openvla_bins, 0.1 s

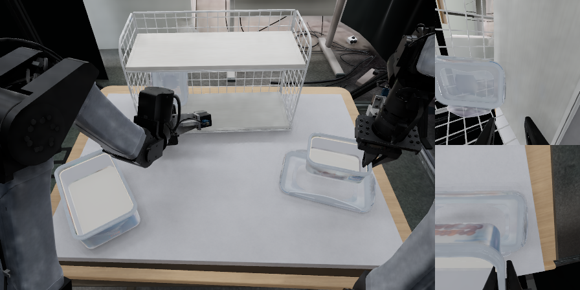R 304 34 579, 0 66 75, 96 22 -19, 9. L -130 -77 749, -1 -36 93, 8 93 36, 35. Camera 556, -1 -66 -75

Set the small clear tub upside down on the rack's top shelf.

128 128 128 128 128 128 0 129 131 122 121 134 120 128
